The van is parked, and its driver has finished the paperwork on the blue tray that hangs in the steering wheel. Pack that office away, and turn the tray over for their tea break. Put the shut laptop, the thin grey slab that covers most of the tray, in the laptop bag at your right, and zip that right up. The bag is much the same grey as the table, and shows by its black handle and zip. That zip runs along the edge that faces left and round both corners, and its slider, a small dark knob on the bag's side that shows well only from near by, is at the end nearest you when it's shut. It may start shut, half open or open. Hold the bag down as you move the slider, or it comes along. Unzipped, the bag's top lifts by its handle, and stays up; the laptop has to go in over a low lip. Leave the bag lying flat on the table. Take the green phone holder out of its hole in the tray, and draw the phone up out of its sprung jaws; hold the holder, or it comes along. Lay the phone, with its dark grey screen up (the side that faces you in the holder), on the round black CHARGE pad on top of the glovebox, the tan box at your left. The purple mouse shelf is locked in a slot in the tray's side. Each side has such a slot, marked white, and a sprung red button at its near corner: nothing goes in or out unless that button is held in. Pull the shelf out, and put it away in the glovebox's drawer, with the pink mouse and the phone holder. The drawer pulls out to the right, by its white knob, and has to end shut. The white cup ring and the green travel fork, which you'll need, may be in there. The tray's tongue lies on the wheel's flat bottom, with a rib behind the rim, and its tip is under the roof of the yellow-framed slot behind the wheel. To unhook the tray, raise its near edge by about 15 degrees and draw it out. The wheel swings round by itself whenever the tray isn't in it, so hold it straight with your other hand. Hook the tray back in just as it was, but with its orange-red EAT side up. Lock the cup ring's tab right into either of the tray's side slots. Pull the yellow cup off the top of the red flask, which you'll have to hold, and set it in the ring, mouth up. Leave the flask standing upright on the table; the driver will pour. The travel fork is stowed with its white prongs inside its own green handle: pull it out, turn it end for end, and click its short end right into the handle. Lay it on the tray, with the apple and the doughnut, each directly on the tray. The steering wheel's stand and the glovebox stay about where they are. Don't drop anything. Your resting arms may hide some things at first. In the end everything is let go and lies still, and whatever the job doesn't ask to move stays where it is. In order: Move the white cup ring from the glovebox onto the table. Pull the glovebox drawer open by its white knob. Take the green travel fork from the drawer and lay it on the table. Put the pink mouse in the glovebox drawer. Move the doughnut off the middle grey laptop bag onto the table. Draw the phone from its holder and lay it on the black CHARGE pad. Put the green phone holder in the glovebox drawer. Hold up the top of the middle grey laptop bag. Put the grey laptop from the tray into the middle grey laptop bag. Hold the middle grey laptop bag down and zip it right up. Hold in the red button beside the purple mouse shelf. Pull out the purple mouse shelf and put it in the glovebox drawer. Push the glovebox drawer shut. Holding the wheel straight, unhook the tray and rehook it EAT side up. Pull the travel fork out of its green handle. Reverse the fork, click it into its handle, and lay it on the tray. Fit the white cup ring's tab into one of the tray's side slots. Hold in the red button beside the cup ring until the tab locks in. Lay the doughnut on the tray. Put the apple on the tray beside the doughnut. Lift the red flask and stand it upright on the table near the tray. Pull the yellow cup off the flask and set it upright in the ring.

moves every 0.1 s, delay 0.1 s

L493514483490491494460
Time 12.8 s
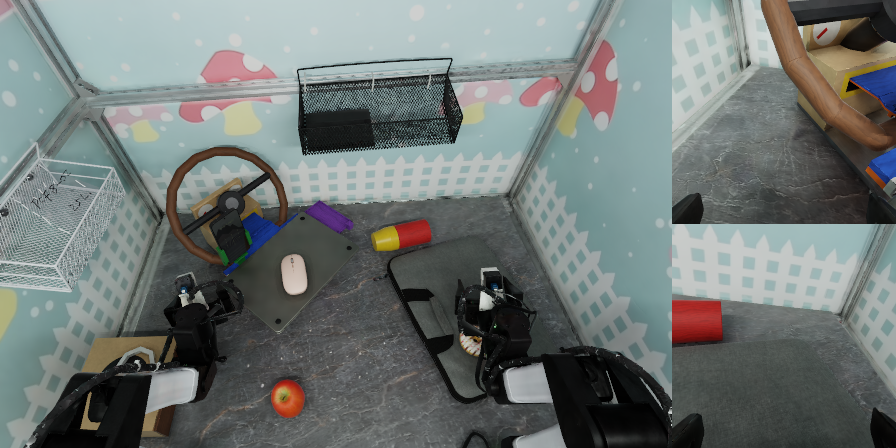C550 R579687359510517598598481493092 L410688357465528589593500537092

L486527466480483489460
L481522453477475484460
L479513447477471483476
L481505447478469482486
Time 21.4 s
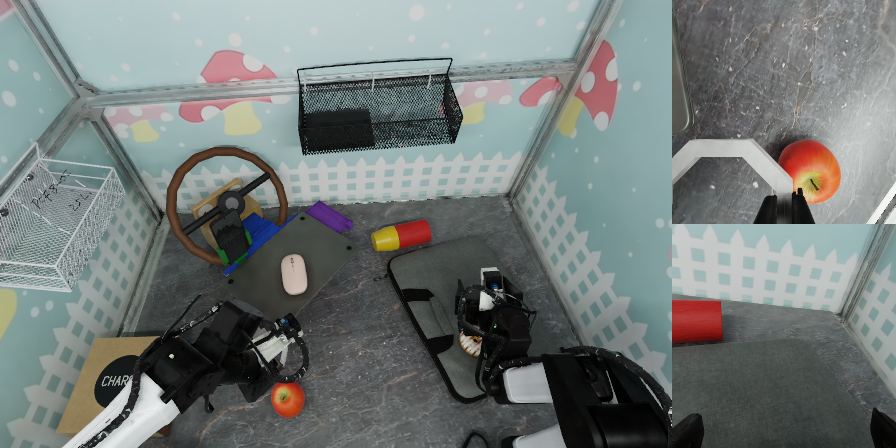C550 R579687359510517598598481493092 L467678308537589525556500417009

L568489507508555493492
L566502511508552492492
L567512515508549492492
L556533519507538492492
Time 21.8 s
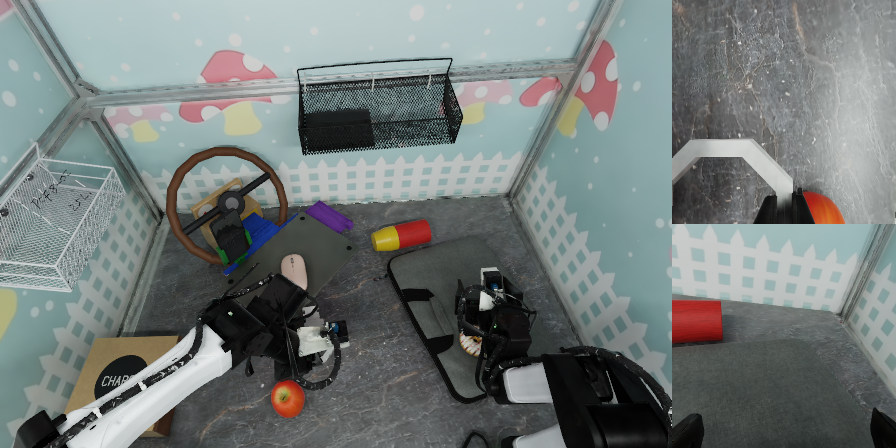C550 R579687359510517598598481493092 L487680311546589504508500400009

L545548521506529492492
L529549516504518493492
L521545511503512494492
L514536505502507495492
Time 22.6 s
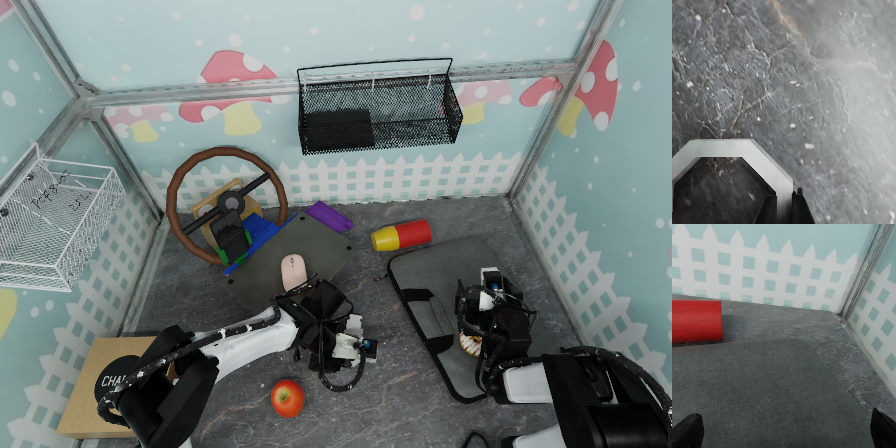C550 R579687359510517598598481493092 L499708318546588492478502402009

L504509494497502497492
L505501496498502496492
L505498496498502496492
L504499495498502496492
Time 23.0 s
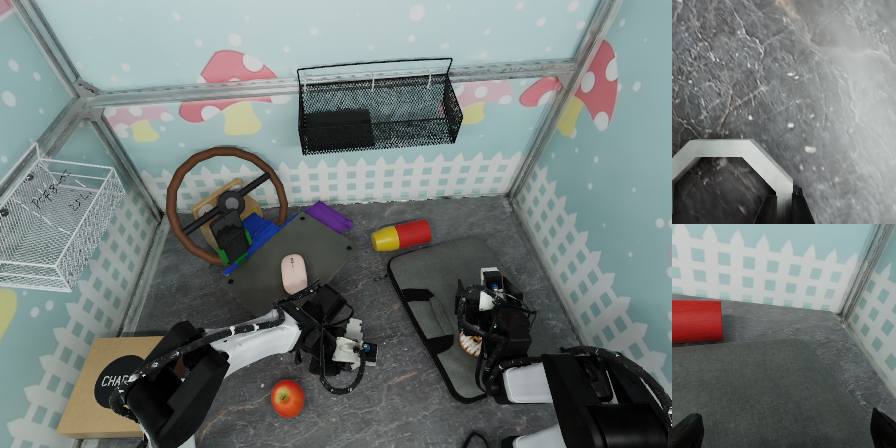C550 R579687359510517598598481493092 L499712318546589491478502402009

L504499495498502497492
L503500496498502497492
L501500496
L500501497
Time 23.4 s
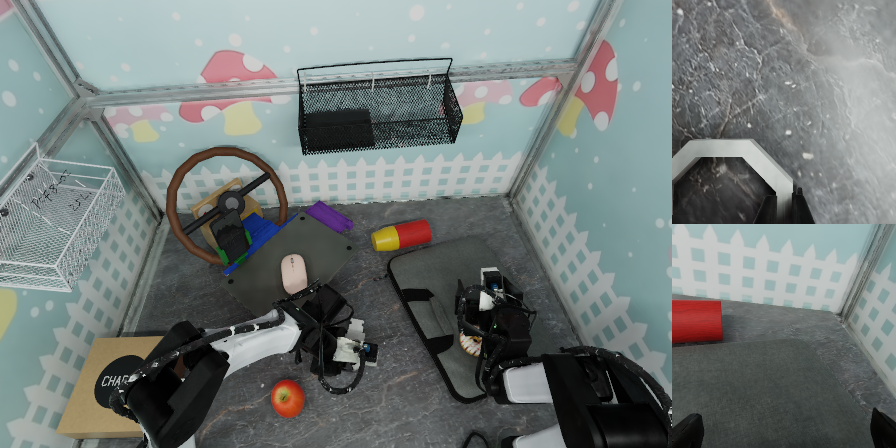C550 R579687359510517598598481493092 L500711317548587490477501403009

L499501498
hold
hold
hold
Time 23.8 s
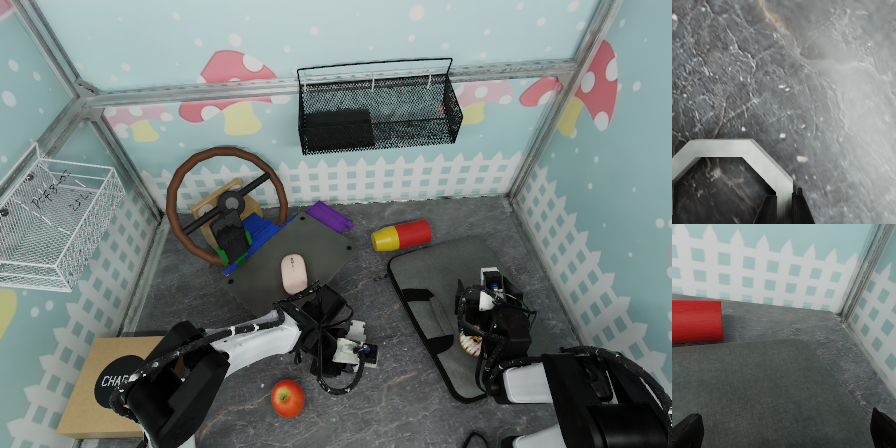C550 R579687359510517598598481493092 L500711317549587489476501403009

L499501500499499501536
L498501499499499502536
L496497496498500503525
L493492493497500504500
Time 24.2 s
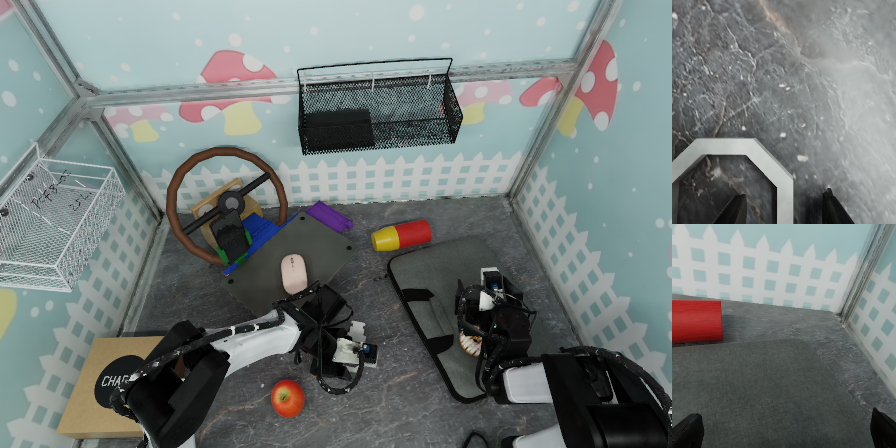C550 R579687359510517598598481493092 L500711317548587488476500403043

L490476492496500505500
L489459492497500505500
L478442495500500506500
L465434495503499508500
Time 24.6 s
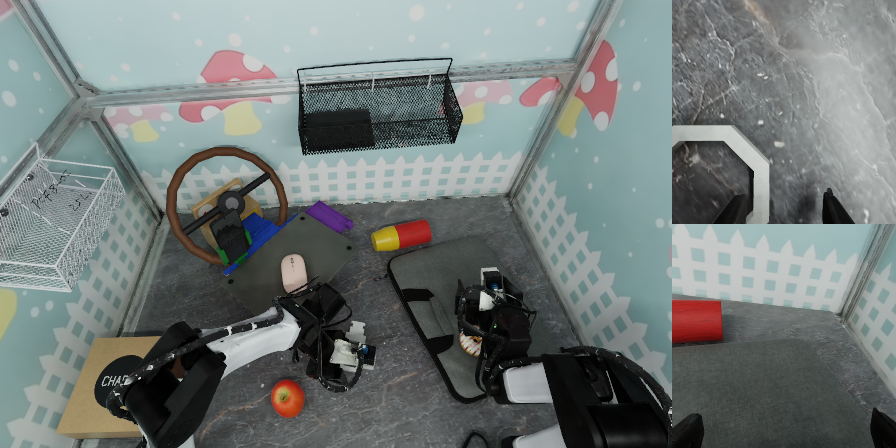C550 R579687359510517598598481493092 L497708314544588483476494403043

L444440491503498513500
L429451486502497518500
L421459483501497520500
L419462483502497521500
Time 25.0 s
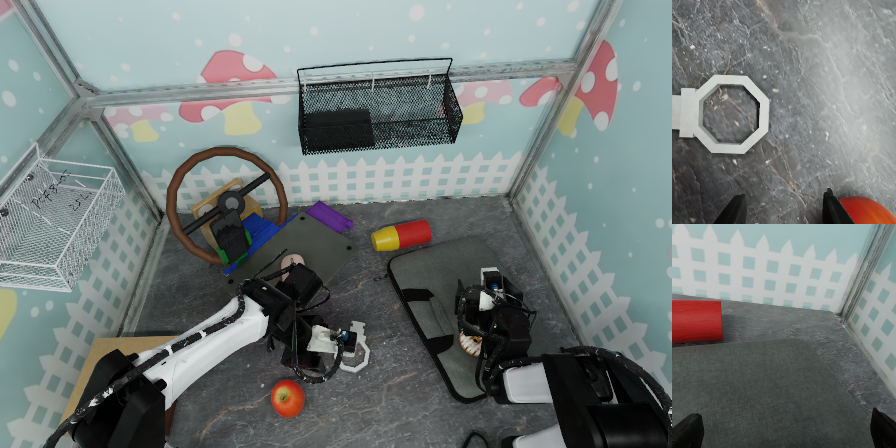C550 R579687359510517598598481493092 L484690314538592489480496402043

L419465485503498521500
L418469486504498521500
L416478487505498521500
L415485487505498522500
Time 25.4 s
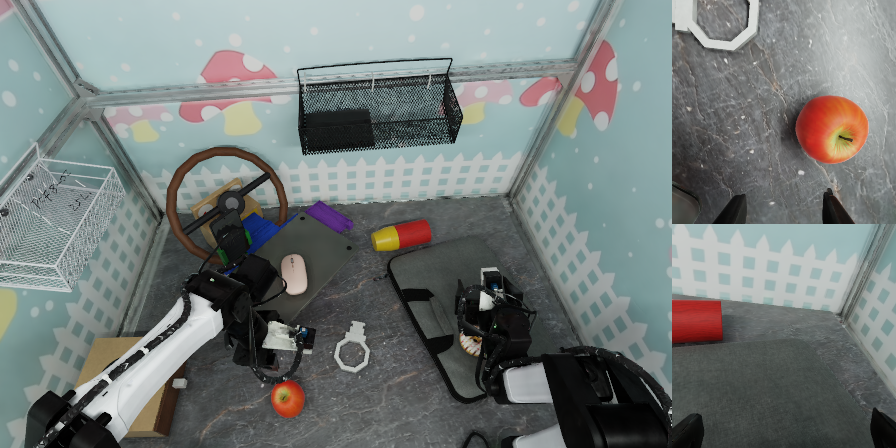C550 R579687359510517598598481493092 L460681313524597494488497401043

L415496487505499523500
L414506485503499523500
L415513485502499523500
L416514488503498523500
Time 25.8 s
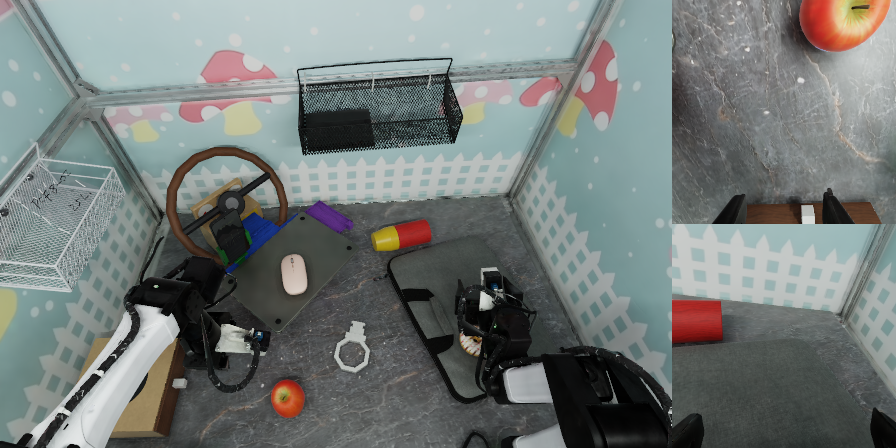C550 R579687359510517598598481493092 L431682312505600501497501400043

L429517492504499519500
L440519495504499516500
L460522494501500510500
L474523492499500506500
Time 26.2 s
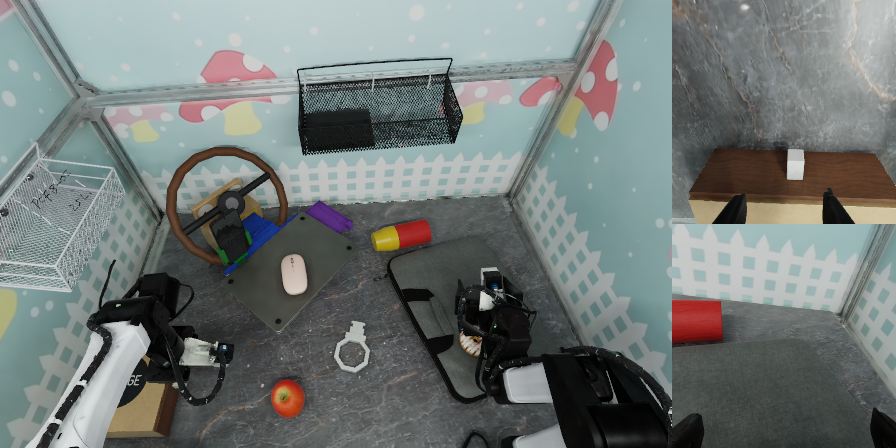C550 R579687359510517598598481493092 L414689310493600502503502400043

L486514495499501505500
L492506497500501504500
L494499500501501504500
L495498498500501504500
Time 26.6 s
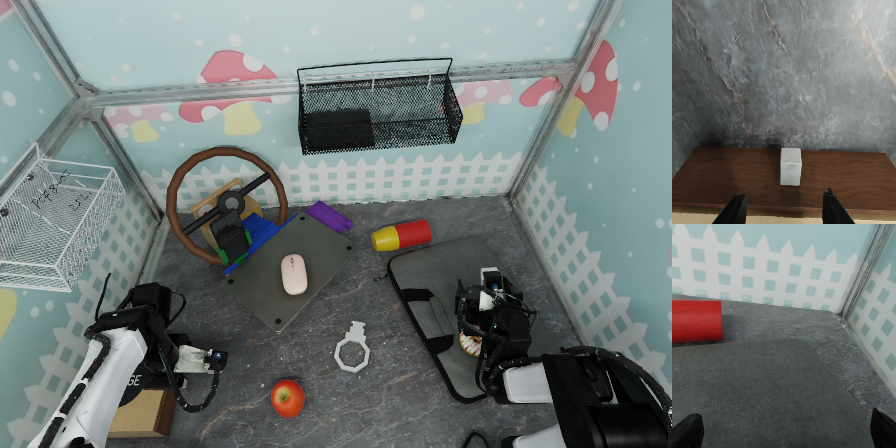C550 R579687359510517598598481493092 L410694309491600502503502400043

L495498496499501504500
L496498495499500504500
L497498495499500503500
L498498496
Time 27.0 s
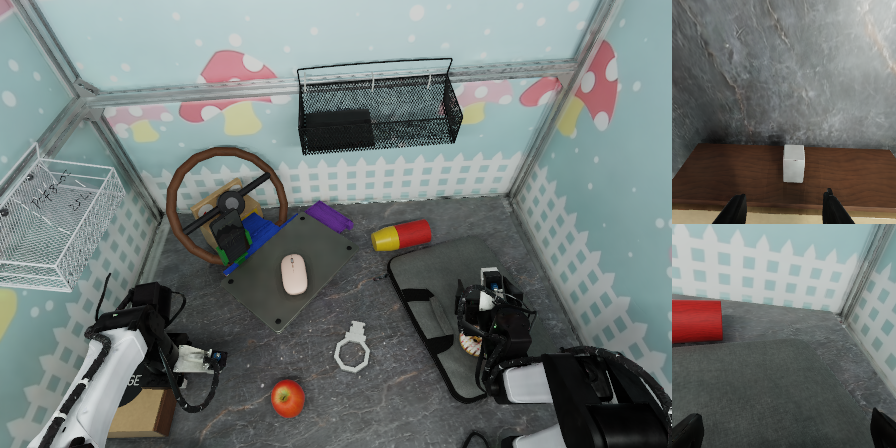C550 R579687359510517598598481493092 L409694309489599502503502400043

L499497497
L500499498
L501499498
hold
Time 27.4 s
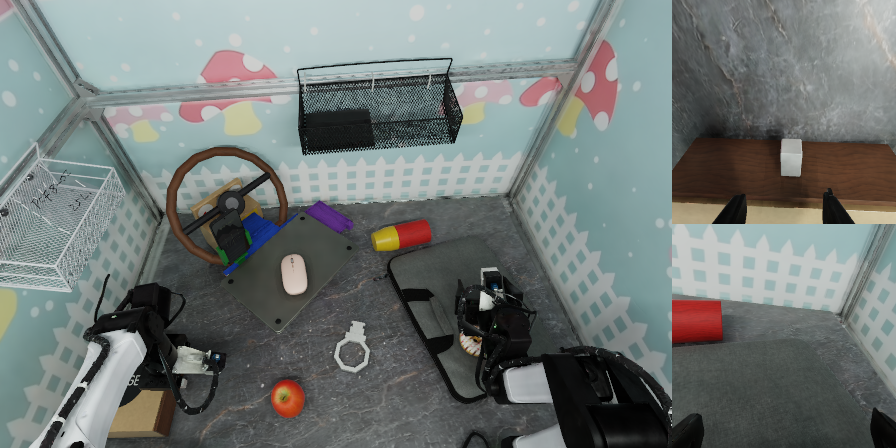C550 R579687359510517598598481493092 L409693308488599502503502400043

hold
hold
hold
hold
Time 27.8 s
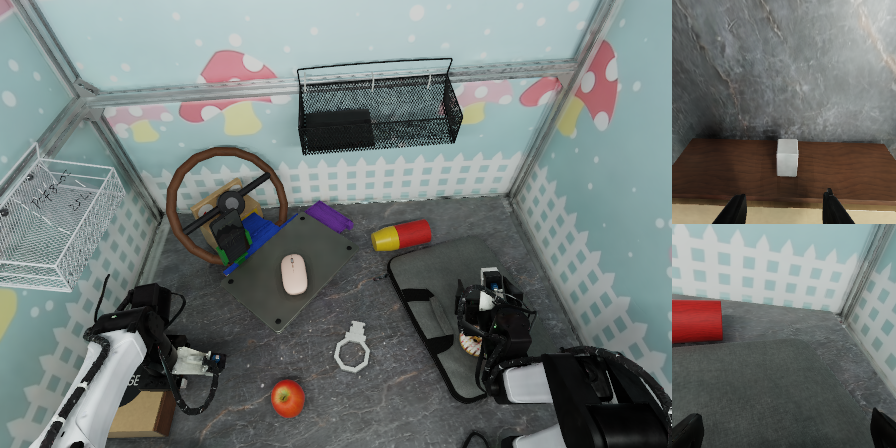C550 R579687359510517598598481493092 L409693308488599501503502400043

hold
L499507505502500500500
L498515509504501500500
L497524509504501500500
L497529508503501500500
L498529504501500500500
L499528500499500499500
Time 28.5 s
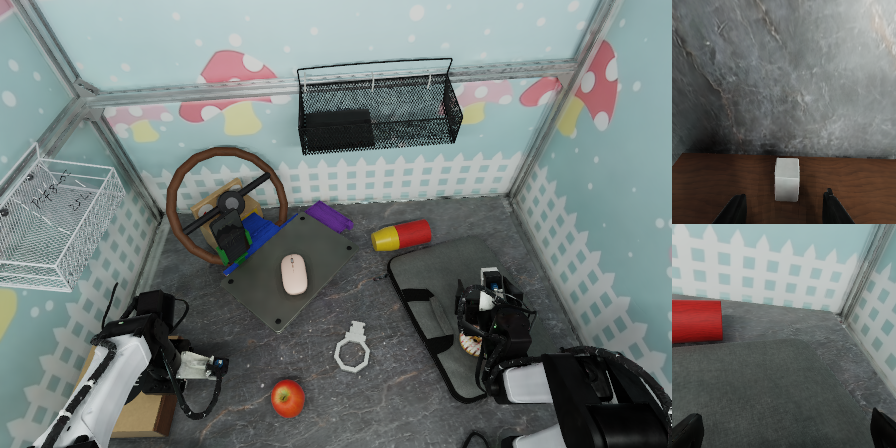C550 R579687359510517598598481493092 L409700308488599502502502400043

L499519501
L498511503
L498505505
L499505504
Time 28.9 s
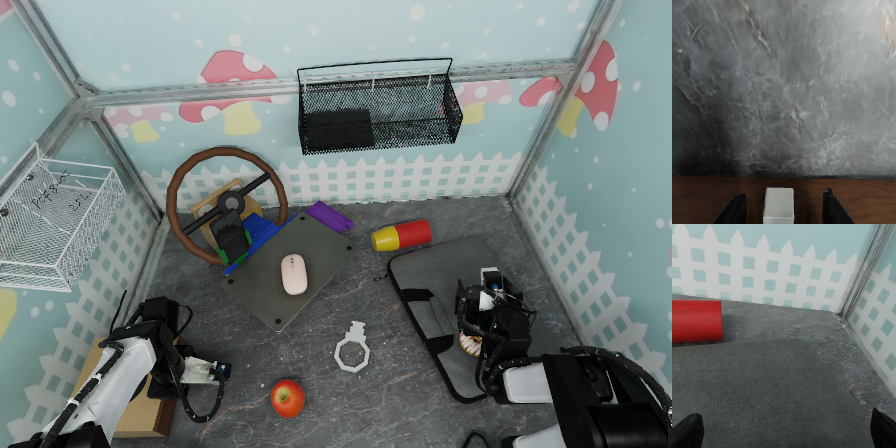C550 R579687359510517598598481493092 L409705307488599500502501400043

L500505503
L500505502
L500504501
L500502501
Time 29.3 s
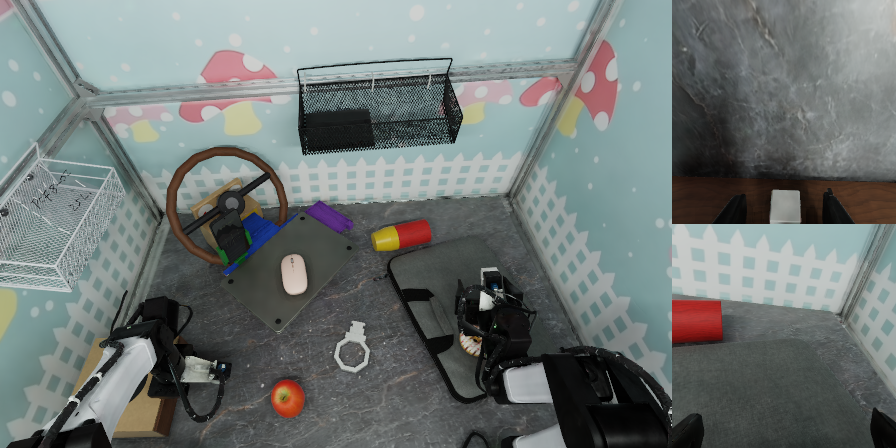C550 R579687359510517598598481493092 L408705308488599501502501400043

hold
hold
hold
hold
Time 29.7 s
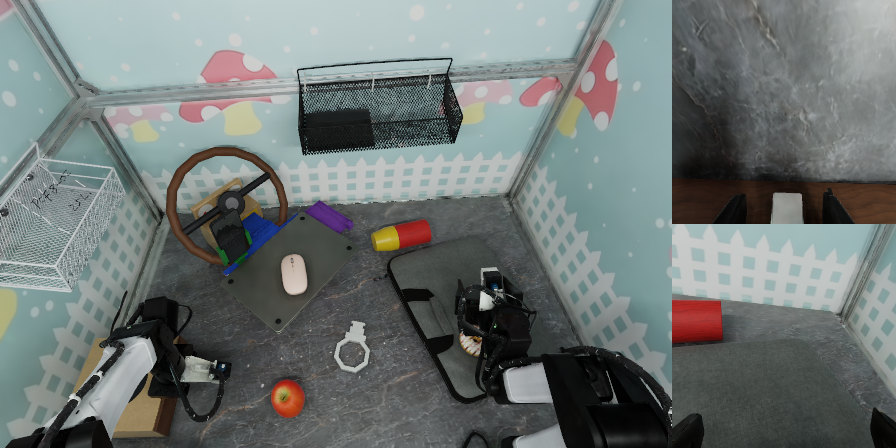C550 R579687359510517598598481493092 L408706308488599501502502400043

L501500499500500500460
L501500499500499500460
L504500499500498499478
L508500500500497499485
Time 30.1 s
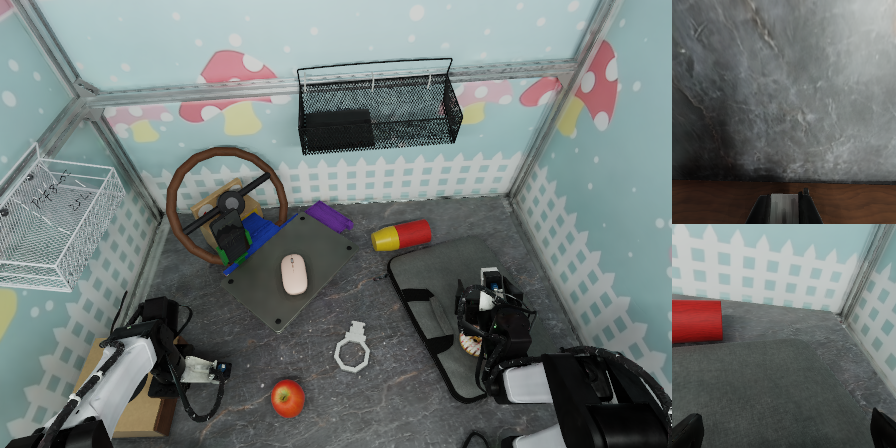C550 R579687359510517598598481493092 L408706308489599501502501400016

L518500500500495498485
L528499500500492497485
L543499501501491496490
L553499502501490496490
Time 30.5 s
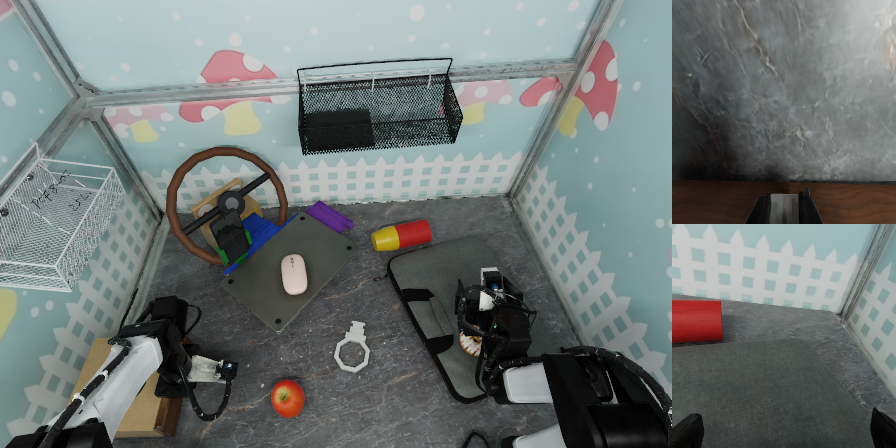C550 R579687359510517598598481493092 L413706308489599500502501400016

L561499502502491495490
L564499503502491495490
L564499504501491494490
L565499506501492494490
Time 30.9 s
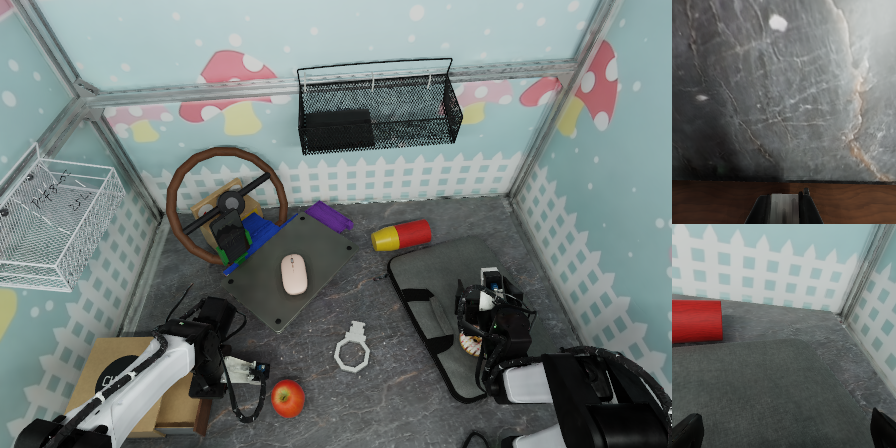C550 R579687359510517598598481493092 L431706307489599501501501400016

L559499507501495493490
L553499506501498493490
L536499505501498494490
L524498504501498494490
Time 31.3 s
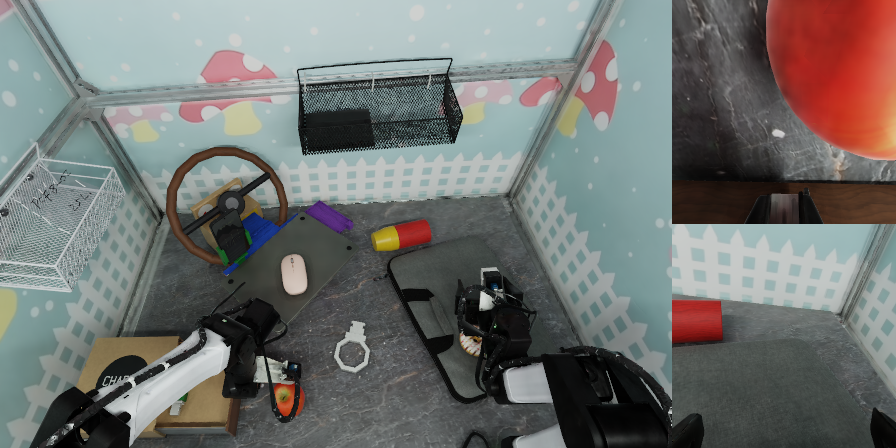C550 R579687359510517598598481493092 L446706307489599501501501400016

L516498504501498494490
L514498504501498494490
L514498504501498494490
L514498504501498494490
L513498504501498494490
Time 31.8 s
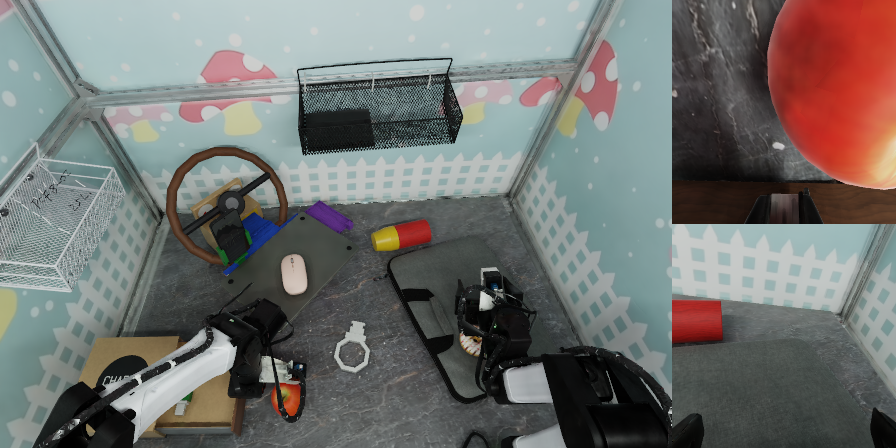C550 R579687359510517598598481493092 L447706307489599501501501400016

L512498503501498494490
L510499503501498495490
L508499503501499495490
L506499503501499497490
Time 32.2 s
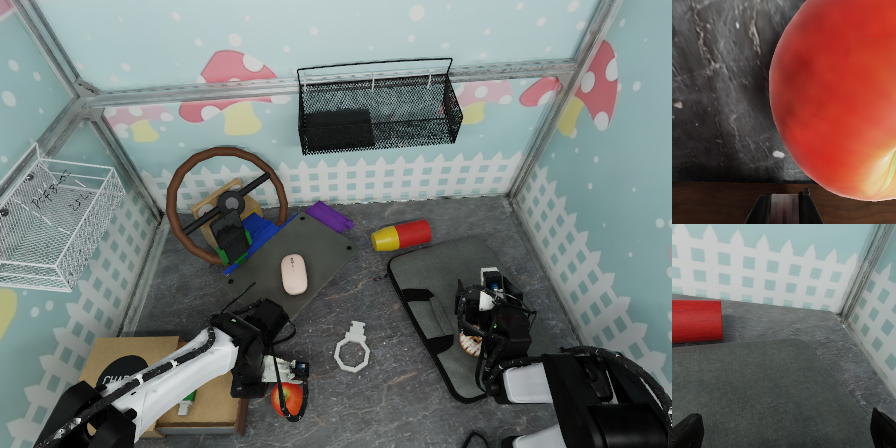C550 R579687359510517598598481493092 L450706307492600500501500400016

L503499503
L501499502
L499499502
L498499502
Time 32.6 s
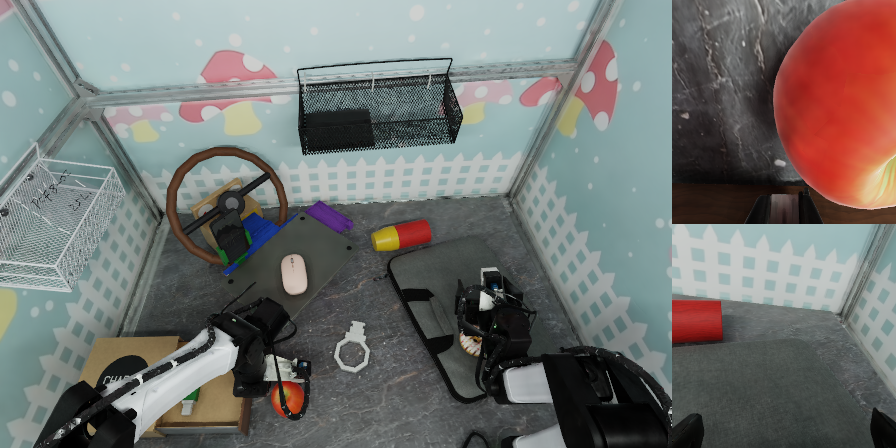C550 R579687359510517598598481493092 L451706308494600500502500400016

L498499501
L498499501
L497499501
L497499501
L497499501
L498499501
L496499499499499502519
L495499497498499502519
L492489492496500503515
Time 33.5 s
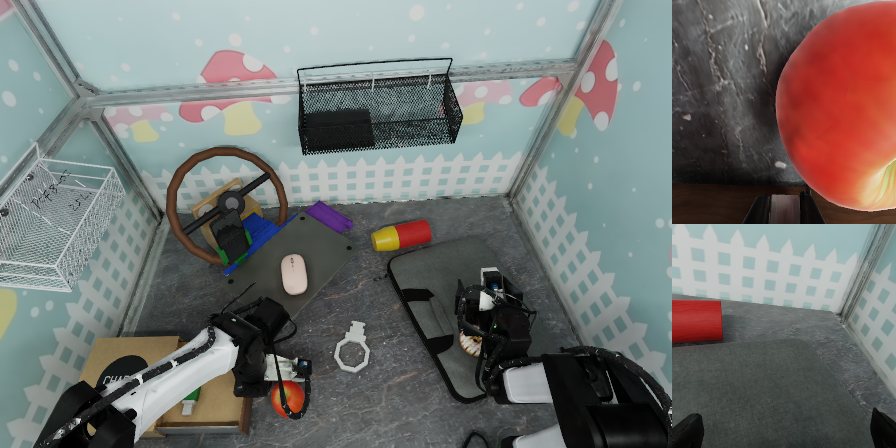C550 R579687359510517598598481493092 L452705308496600501504501400025

L486481485494503507500
L480464483494499508500
L477450485496494508500
L467456488499479508500
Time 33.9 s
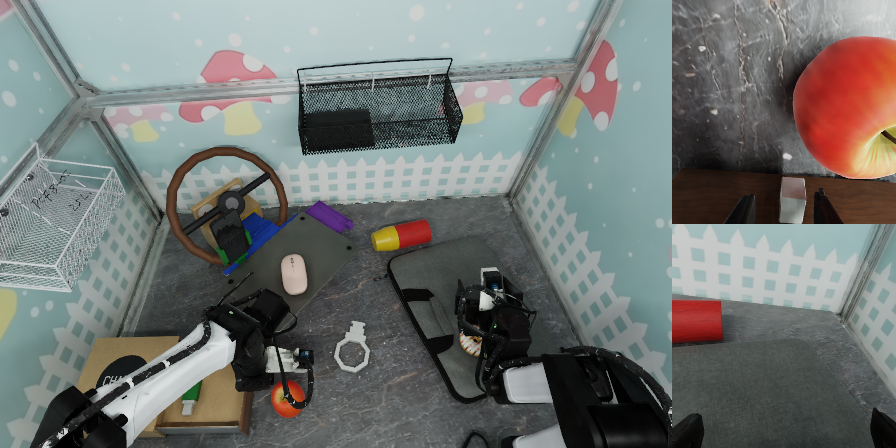C550 R579687359510517598598481493092 L454698310499600501509501400033

L458469490500467508500
L449487486497459509500
L448493487497458510500
L449495489498458510500
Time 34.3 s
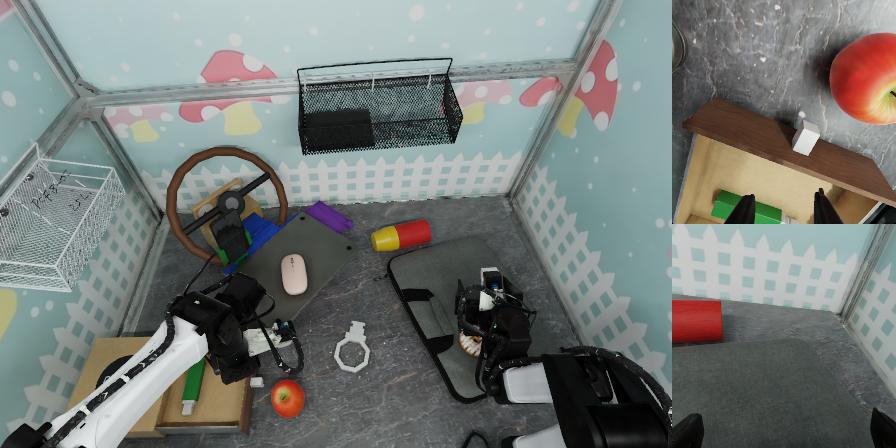C550 R579687359510517598598481493092 L446687312500600505545504411033

L450495489499458510500
L450496488499458510500
L451497488499457510500
L452498488498458509500
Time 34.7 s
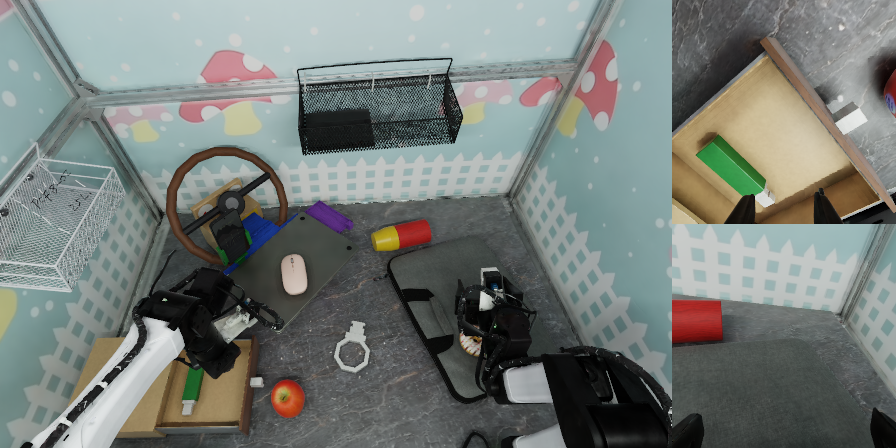C550 R579687359510517598598481493092 L434684314497600506582505443033

L453499488498458509500
L453502490499460509500
L454503493500462509500
L464514490498476508500
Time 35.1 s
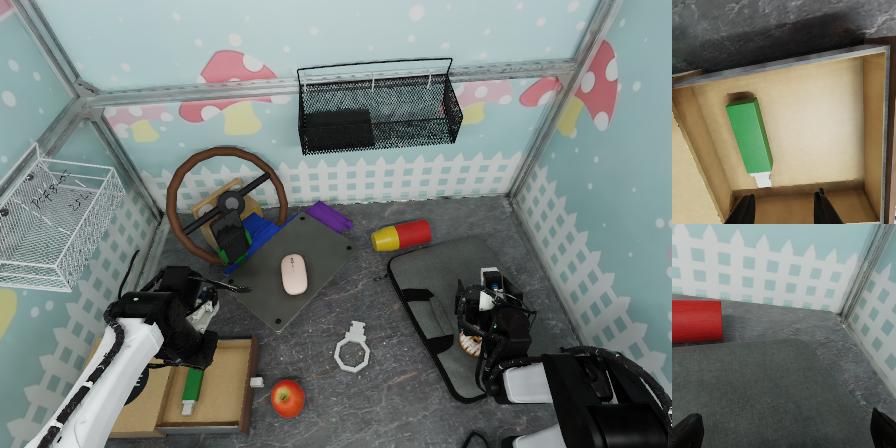C550 R579687359510517598598481493092 L422684315495600505599506488033

L473525485494490508500
L483525483492500508500
L486518484492504507500
L487510488494504508500
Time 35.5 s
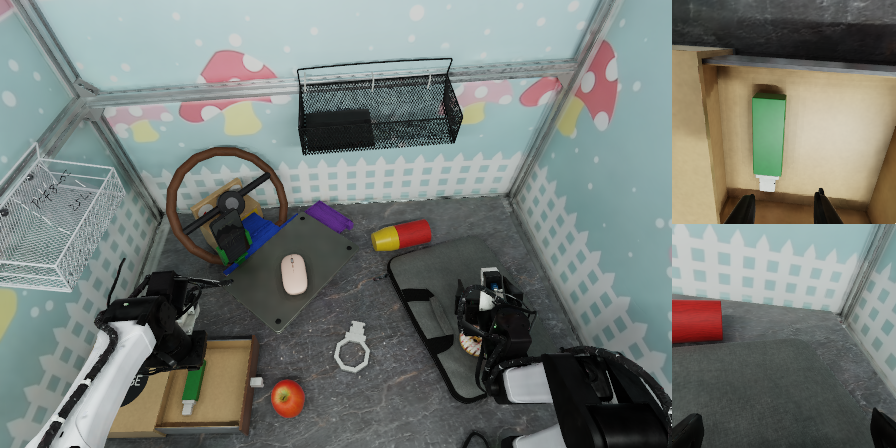C550 R579687359510517598598481493092 L417688314493600504600506507033

L487508487494505508500
L488508485493505507500
L488509484492505507500
L489507486493505507500
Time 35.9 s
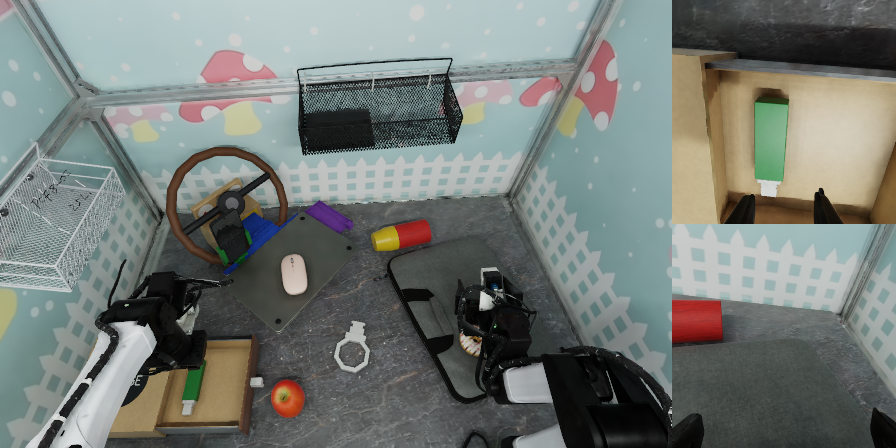C550 R579687359510517598598481493092 L416689314492600504600507507033

L492504490495504506500
L494501494497503504500
L497500496498502502500
L500500497
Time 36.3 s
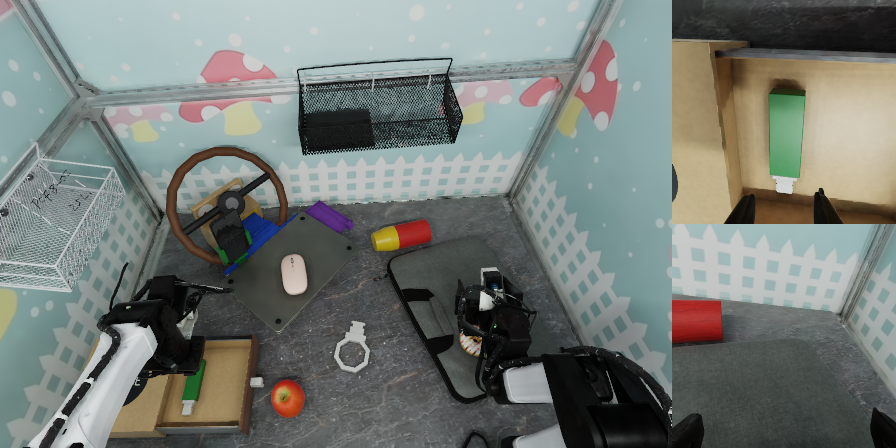C550 R579687359510517598598481493092 L414690313487599502599513503033

L501500498
hold
hold
hold
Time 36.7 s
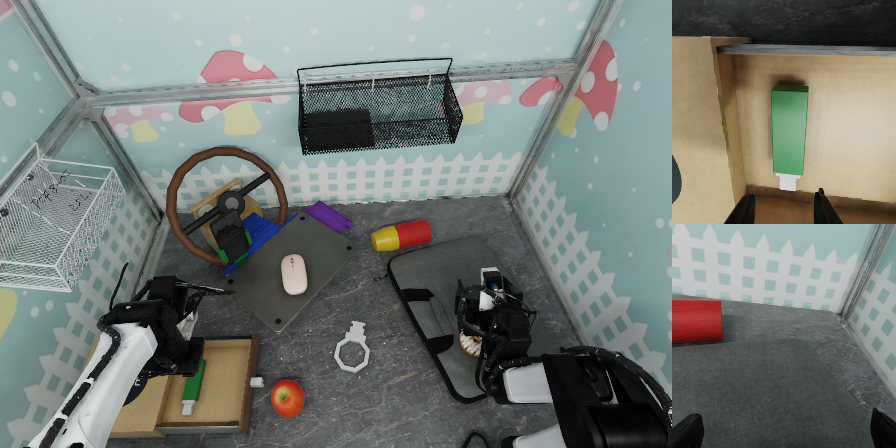C550 R579687359510517598598481493092 L413690312486599501599514502033

hold
L500511504502499499511
L498523509504499499511
L497532508505500499507
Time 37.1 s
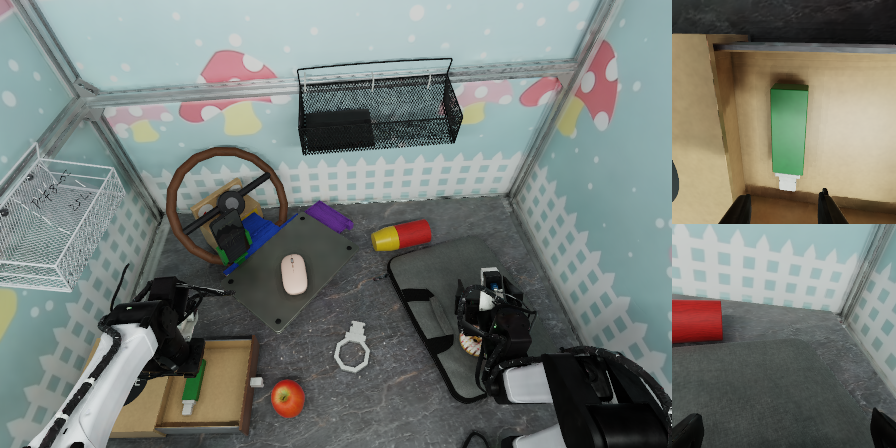C550 R579687359510517598598481493092 L413692311486599500599514502041

L496533510505500500500
L496529511505500500500
L496526513505500500500
L496524509504499499500
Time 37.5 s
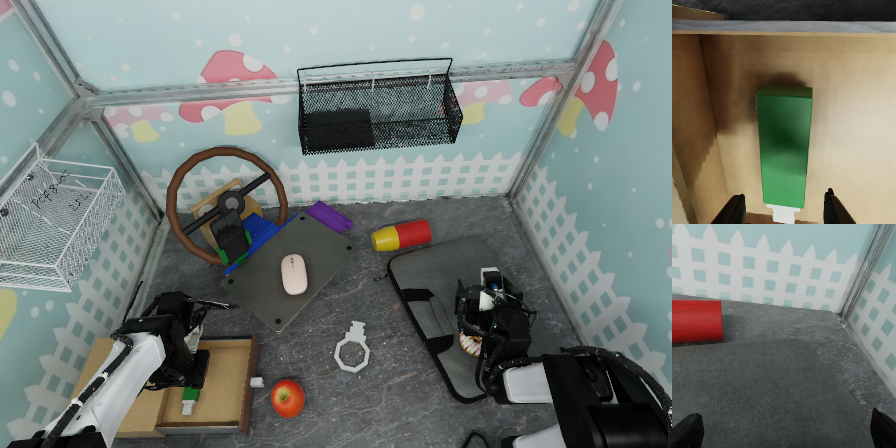C550 R579687359510517598598481493092 L413703309486599498599514502044

L497524504502499499500
L498516504
L499508507
L499502510504500499500
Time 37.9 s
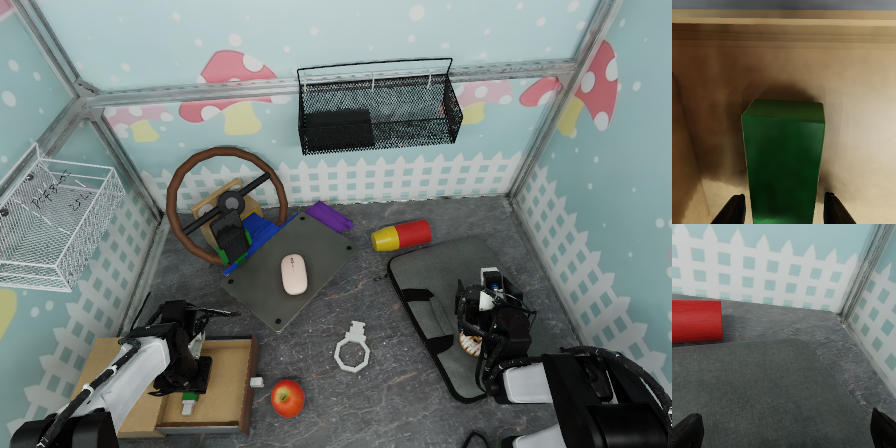C550 R579687359510517598598481493092 L412710308486599497599514502044

L499500508503500499500
L500500507
L500500506
L500500505
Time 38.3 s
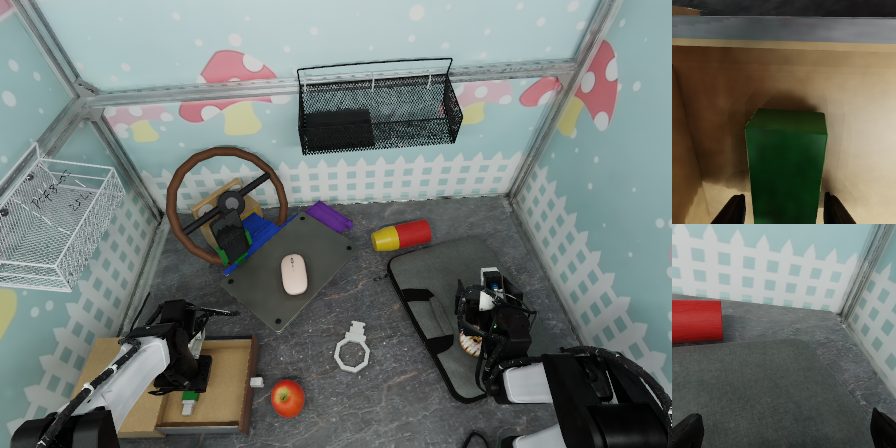C550 R579687359510517598598481493092 L411710310486599498599514502044

L500499505
L500499504
L500499503
L500499502
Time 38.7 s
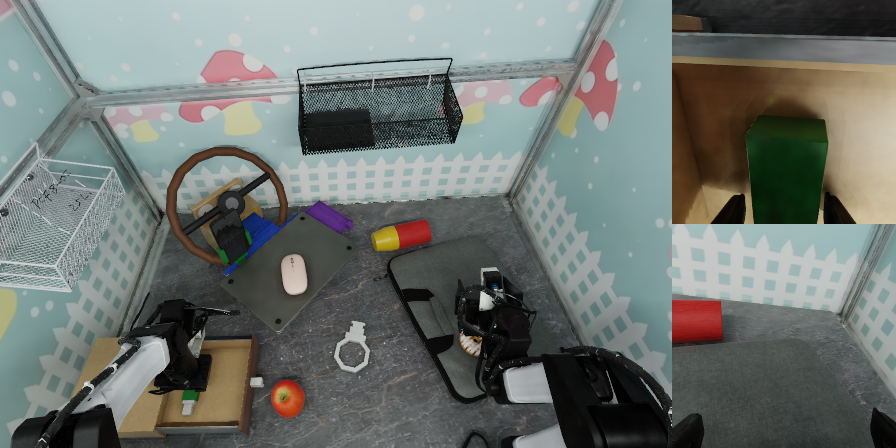C550 R579687359510517598598481493092 L411710310487599499599513502044

L500499502
L500499502
L500499502
hold
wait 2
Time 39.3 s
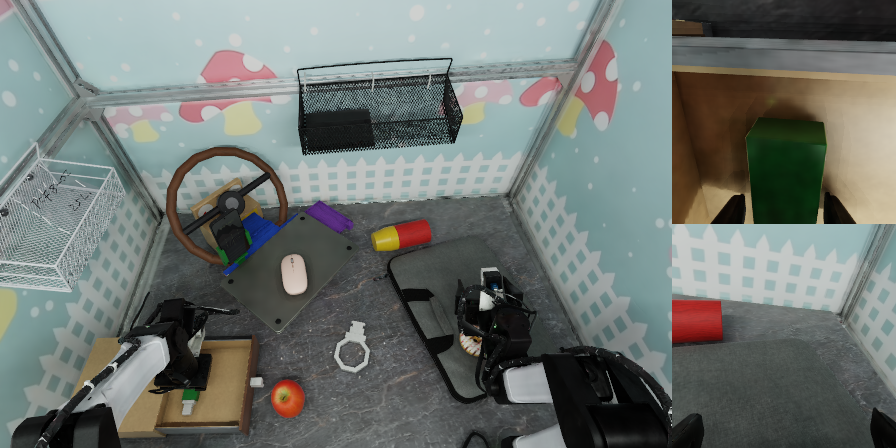C550 R579687359510517598598481493092 L411710311487599499599513502044

hold
L500500499500500500460
L500499498499500500460
L501496494498500500468
L502493490496499500469
